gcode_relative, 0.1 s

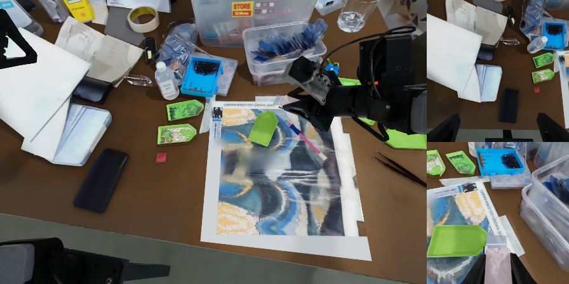R 402 -83 63, 33 73 -60, 94 -30 16, 28. L 275 356 294, 44 0 -90, 1 -100 0, 92. Camera 60 -5 540, 42 14 -90, 16 -98 -8

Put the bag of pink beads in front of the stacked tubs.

T1 G91 G1 X14.6 Y1.4 Z-5.3 A-0.4 B-1.7 C-0.7 S22.2
